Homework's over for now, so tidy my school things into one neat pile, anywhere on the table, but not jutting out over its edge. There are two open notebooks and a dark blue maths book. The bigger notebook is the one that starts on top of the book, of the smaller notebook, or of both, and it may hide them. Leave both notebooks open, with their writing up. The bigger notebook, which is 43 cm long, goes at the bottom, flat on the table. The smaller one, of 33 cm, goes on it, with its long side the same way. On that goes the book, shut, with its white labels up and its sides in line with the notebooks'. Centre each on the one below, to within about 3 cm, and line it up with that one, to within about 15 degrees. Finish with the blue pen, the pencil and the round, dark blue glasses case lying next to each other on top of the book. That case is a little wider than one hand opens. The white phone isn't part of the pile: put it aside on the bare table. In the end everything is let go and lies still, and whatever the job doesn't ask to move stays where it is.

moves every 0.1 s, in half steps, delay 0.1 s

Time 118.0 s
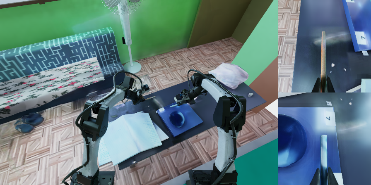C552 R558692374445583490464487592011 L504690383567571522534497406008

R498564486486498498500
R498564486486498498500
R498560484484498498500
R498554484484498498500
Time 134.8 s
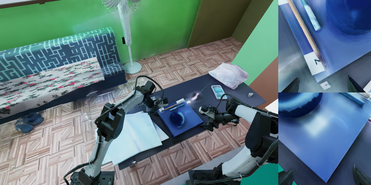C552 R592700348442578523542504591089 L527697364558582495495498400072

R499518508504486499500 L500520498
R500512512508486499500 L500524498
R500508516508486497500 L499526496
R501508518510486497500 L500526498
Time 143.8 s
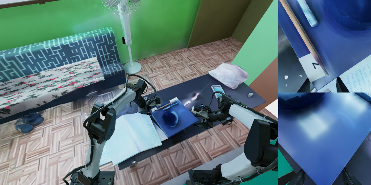C552 R577692344439578516532505595056 L512690357555583489493492401038

R390448470514488524500 L493404442500516462505
R385448465512488524500 L487408439500516462500
R385450461512490524500 L483412440500514462500
R387452461510490525500 L485418442500514462500
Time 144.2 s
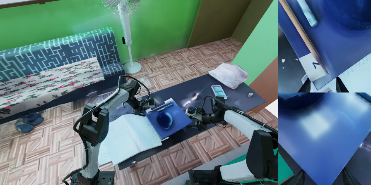C552 R567691341440578519532502595056 L502689354554583489492493401037

R389452462508490523500 L485422444498514462500
R393454462508490523500 L488426445498514460500
R395452463509490521500 L488428445498512460500
R398448467509490521500 L490430447500512460500
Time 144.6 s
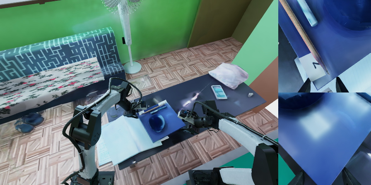C552 R555691336440577520534502594056 L491688350554583489490493401037

R402446470509490521500 L490430449500510462500
R405444472511492521500 L492432451500510462500
R407444472511492521500 L492436451500508462500
R409442473511494521500 L493438455500508462500
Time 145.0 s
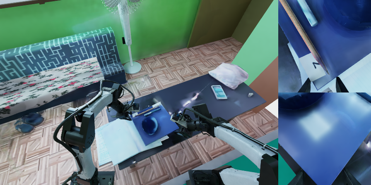C552 R545690331441578521535501594056 L481688346555583488489493401037

R412442477511494521505 L495442456500506464500
R414440481513494520500 L496444458502506463500
R415434485515496522500 L496446458503506465500
R413428489516496524500 L494446458501506465500
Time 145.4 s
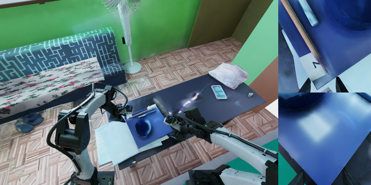C552 R536689327441578521536502593055 L472688343555583488488493401036

R414426495515498522500 L496448458501504467500
R413424501517498522500 L496454458501504469500
R412422507517498522500 L494454460504504471500
R409420514520500523500 L492456463504502473500
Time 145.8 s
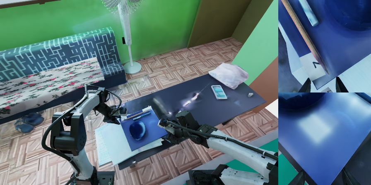C552 R528689322441578522538503593055 L464688340555582486487492401036

R408422518519500521500 L495458464502502473500
R408420522519502521500 L494460462502502473500
R413416524522502523500 L499460464502502473505
R417410527522502525500 L502460463502500473500
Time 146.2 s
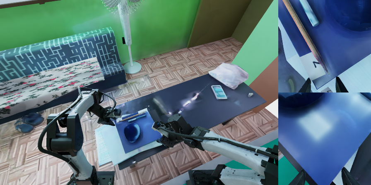C552 R520690319442579520538504592054 L456688338554583486486493401036

R428408531524502525500 L513460468502500473500
R430404535526502524506 L515462467500500474500
R431404537526502524500 L518464469500500474500
R431404537526502526500 L515464467500500476500
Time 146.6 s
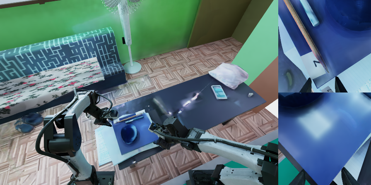C552 R516691317443580520539505592053 L452687336555583486485493401034

R433404537526504526500 L518466469500498476500
R433404537526504526500 L517466467498498476500
R431402537526504526500 L515466467498498476500
R435402540526502526500 L519466469498498476500
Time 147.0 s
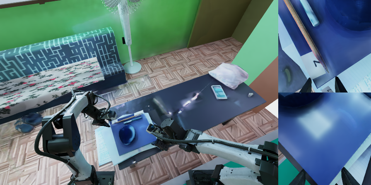C552 R514691315443579521540505592053 L450687335555582486484494401034

R442402543526502526500 L526466472498498476500
R446402545526502526500 L530466471498498476500
R446402545526502526500 L530466473498498476500
R446402545526502526500 L530466473498496476500
R446402545526502526500 L530466473498496476500
R446402545526502526500 L530466473498496476500
R446402545526502526500 L530466473498496476500
R446402545526502526500 L530466473498496476500
R452422544526502524504 L530482473496496476505
R456442541524502523500 L529496475494496477500
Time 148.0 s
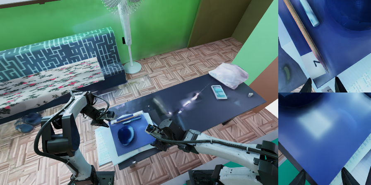C552 R512691315443580520540505592053 L449687335555582486484494401034

R459460539523502521500 L531508475494496477500
R466478529521502519500 L536516472490498473500
R473488524519502517500 L540522468486498472500
R477494522516502514500 L540528468484496472500
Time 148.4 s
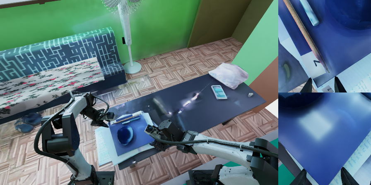C552 R511695316442578522540504591051 L447691336554584488484496401032

R475484524516500514500 L540518468486496472500
R474474526518500513500 L540508470488496474500
R478474526518500511500 L534502471488496477500
R484480525515502508500 L528504471489498481500
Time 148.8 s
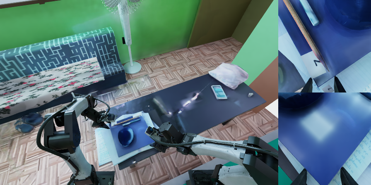C552 R512699316441578522541504591050 L447695336554583487484495401031

R489484524513502504509 L520504475492498487514
R495490523512504500500 L512504476493498493500
R491494520508502499517 L516502475495498495511
R486498514504500497517 L520502475
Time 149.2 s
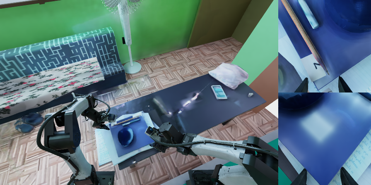C552 R511699316440577523540504591054 L448696336555582487483496402045

R497500507502500498526 L511500478495500497520
R510496500502502498518 L498496484495498497518
R516488502504504497514 L486490488496498499514
R525482506507506495507 L476484491496496501507
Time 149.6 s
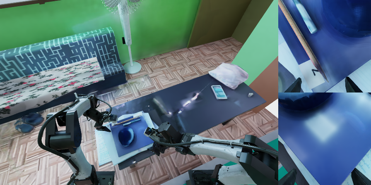C552 R510699314439577518538509592085 L451696335556581485482495402067

R526466510509506495500 L471468498
R524452514512508496500 L464456503
R519432521514508500500 L462442506503498506500
R512412528516508502500 L460432506505496507500
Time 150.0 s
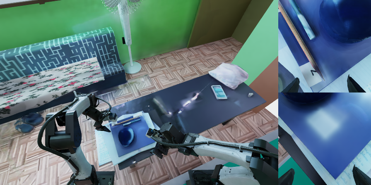C552 R513698311441579514537511592090 L452692334558580482481492402072

R507404531517508504500 L458426506507496507500
R505404532519508503500 L458424504509496507500
R507432531518508501500 L462444504509496509500
R507456533518508499500 L464466501509496509500
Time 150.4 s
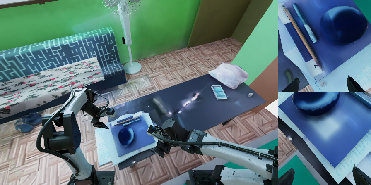C552 R513685310440579514536511592090 L451681335558579481481491402072

R509476531516508498500 L465482497505496507500
R511480531516508498500 L467486495505496507500
R511480531516508498500 L467488495505496507500
R511480531516508498500 L467488495505496507500
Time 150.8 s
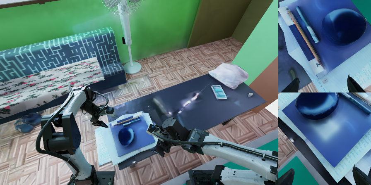C552 R513684310439578514536511592090 L451679336558579482481492402072

R510482529514508498500 L471490494503498508500
R510488525512506496500 L481496495503500508500
R509496517508504497500 L488500498501500506500
R505500509506502497500 L494502499
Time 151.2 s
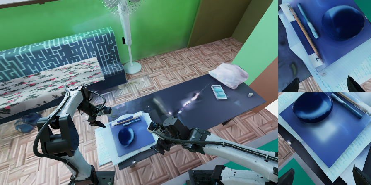C552 R514681313440577519538507592090 L447677335557581485483494402072

R503500504 L496502499
hold
hold
hold
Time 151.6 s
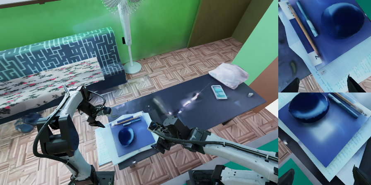C552 R514681314441578521539505592090 L447678335556581485483494402072

hold
R523498505498508500500 L484510476500490510500
R546492511498518500500 L468518452501480520500
R548496511498518500500 L469520446497480521500
R556506510498520498500 L466528438491476524500
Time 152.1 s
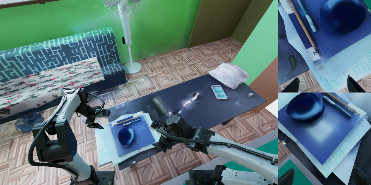C552 R517677316440576525543504590090 L444678332552585491487497401072

R568522508493524495500 L461540433488472526500
R559526505491522493500 L466536438487476522500
R560520507491524495500 L462534437489474524505
R566520508491526495500 L459538433490472526505
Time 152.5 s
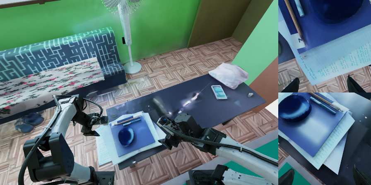C552 R526675319443575532552503586090 L438681324542591496499496400073

R557520505491522497500 L466534438489476522500
R558520507491522497500 L464534439489474524500
R566522506490524498500 L457540434490472528500
R555526502490520498500 L464536439489476522500
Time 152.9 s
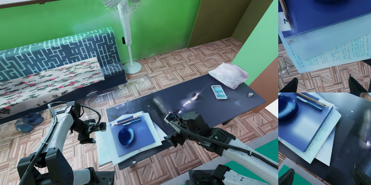C552 R535673322447575539562503579090 L433684316530595501512497401077

R553520502492520499500 L464542439489474524500
R561522503490522498500 L462552435490472526500
R553524502490520498500 L469548440489476522500
R555520504491520497500 L481556454488482516500
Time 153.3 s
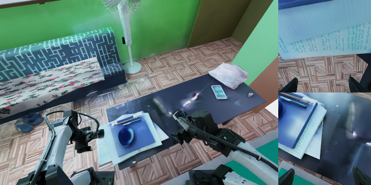C552 R544672324452575544570503571090 L427688308519598504524500403077

R563522504490522498500 L491570469490486512500
R549522501490518498500 L497558470489490506500
R540518500492514499500 L504550475488492502500
R540518500492512499500 L508544487492496501500
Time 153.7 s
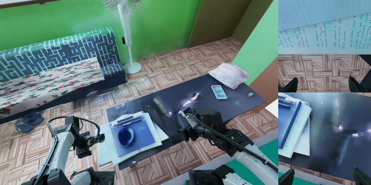C552 R554671326459576550579503561090 L424696304511599504531501405077

R543514504492514501500 L512546486490496500500
R524516498494506501500 L513540482488498498500
R518514497494504501500 L515536481488500498500
R518514497494504501500 L515534481490500498500
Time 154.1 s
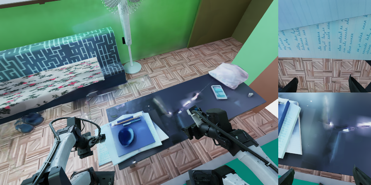C552 R561671328464576553584503553090 L424699305510599506533502406077

R520514497492506501500 L515534481488500498500
R514512498492504503500 L515532481488500498500
R512510498494502503500 L513530482488500498500
R510508498494502503500 L513530482490500498500
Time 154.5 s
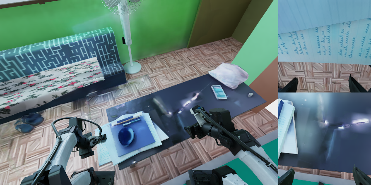C552 R566671329467577555587503549090 L425701305510599506533502406077

R510506498494502503500 L513530482490500498500
R508504499 L513530480488500498500
L513526480488500498500
R496502499 L511524480488500498500
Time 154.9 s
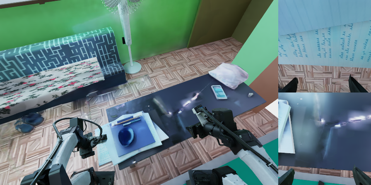C552 R568672329468578555588503547090 L425702306510599506533503406077

R494502499 L511524480490502498500
R494502499 L511524480490502498500
R494502499 L511522480490502498500
R494502499 L508516485492500499500
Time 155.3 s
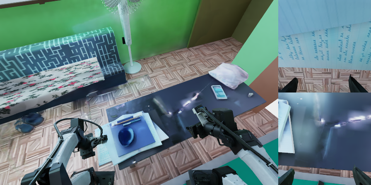C552 R569672329468578554588503547090 L426704304510599504533500406077

R496502499 L503508493
R496502501 L501506496
hold
hold
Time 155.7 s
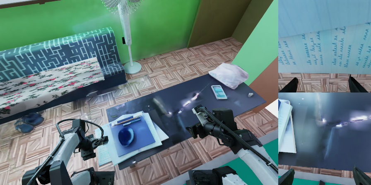C552 R568672329467578554588505548090 L427705303510599502533498406077

hold
hold
L509500505
L520500509
L524500511
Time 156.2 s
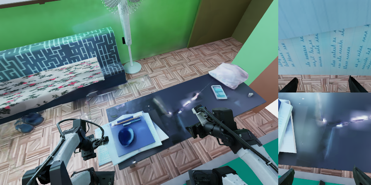C552 R568672329466578553588505548090 L428706303510599501532498405077

L526498512
L535498517
L552496524501496494500
L570494532502496488500
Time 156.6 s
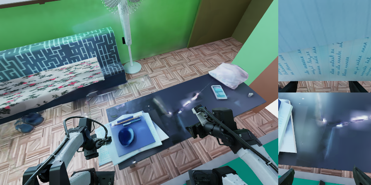C552 R568672329466578553588505548090 L430706304503600499531498405077

L583492538505496481500
L590490543507496479500
L592488543507496477500
L594488544507496477500
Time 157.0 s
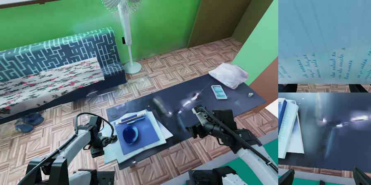C552 R568672329466578553588505548090 L435707306499600498531499405077

L596486544505496477500
L594486544505496477500
L587484541504496475500
L579484539504496475500
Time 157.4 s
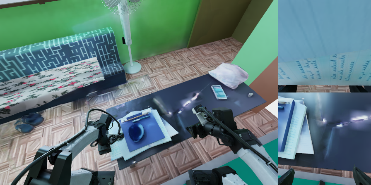C552 R568672329466578553588505548090 L445707310499600498532499405077

L572482535505496477500
L568484534505498477500
L564484533507498479500
L557482530505498479500
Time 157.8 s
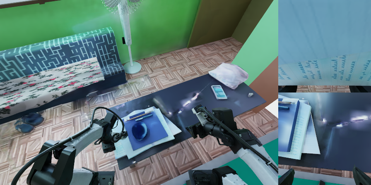C552 R568672329466578553588505548090 L450707312500600498532498405077

L557482530505498479500
L559482531505498479500
L559484531505500479500
L557484532505500479500
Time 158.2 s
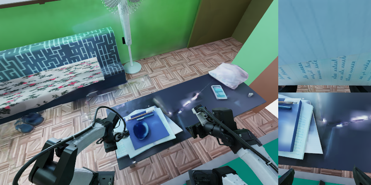C552 R568672329466578553588505548090 L452707312499600498533499406077

L557482532507500477500
L557482532506500475500
L557482532506500473500
L557482532506500473500
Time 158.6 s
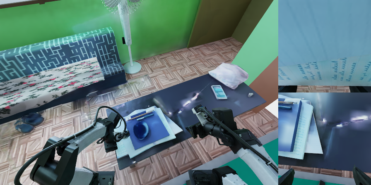C552 R568672329466578553588505548090 L452708312497600498533499405077

L559482531506500473500
L559482531506500473500
L557482532506500473500
L559482531506500473500
L547480527506500473500
L534480521506500473500
L534480521506500473500
L525480516506500475500
L516478514509500476500
L512478510509500476500
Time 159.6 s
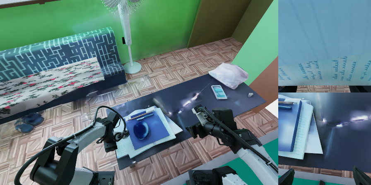C552 R568672329466578553588505548090 L452707313500600498533498406077

L509482507507500481500
L505486503504502485500
L496488499502502490500
L494488499503502491500
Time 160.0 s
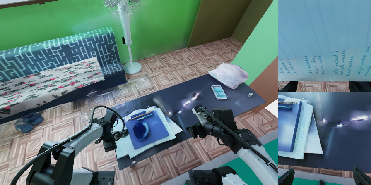C552 R568672329466578553588505548090 L452706313506600500533498406077

L491486497503502493500
L489486496501502494500
L491488497501500494500
L495490497501500494500
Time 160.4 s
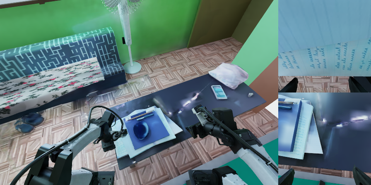C552 R568672329466578553588505548090 L451705314507600501533499406077

L500490498501500494500
L500490498501500494500
L500490498501500494500
L500490498501500494500
